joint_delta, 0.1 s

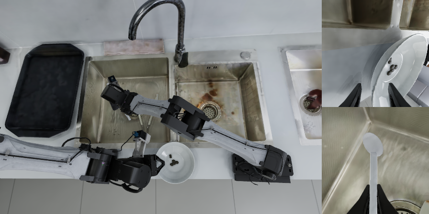R joints 66 174 138 -16 11 35, 298 284 -129, 42 47 -77, 50 -83 -23, 13. L joints -100 64 18 -10 -11 -103, -11 57 33, 9 -57 -81, 8 -81 58, 42. Camera 0 1 710, 29 7 -96, 3 -100 -6

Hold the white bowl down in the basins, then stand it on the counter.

R503542517501508491487 L495467509442496496501
